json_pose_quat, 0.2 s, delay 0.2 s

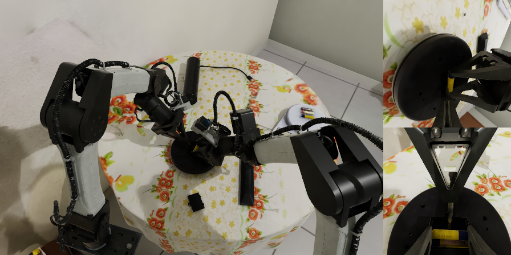R 321 88 47, 8 84 -53, 99 -10 -1, 44. L 327 134 74, -8 -66 -75, -9 -75 66, 5. Camera -113 -15 712, 60 17 -78, 27 -96 0
{"right": {"position": [0.321, 0.088, 0.047], "rotation": [0.327, -0.651, -0.584, -0.358], "gripper": 0.044}, "left": {"position": [0.327, 0.134, 0.074], "rotation": [0.352, 0.934, -0.058, -0.019], "gripper": 0.005}}

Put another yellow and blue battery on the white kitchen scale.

{"right": {"position": [0.320, 0.088, 0.067], "rotation": [0.311, -0.658, -0.590, -0.350], "gripper": 0.034}, "left": {"position": [0.328, 0.137, 0.072], "rotation": [0.350, 0.935, -0.057, -0.018], "gripper": 0.000}}
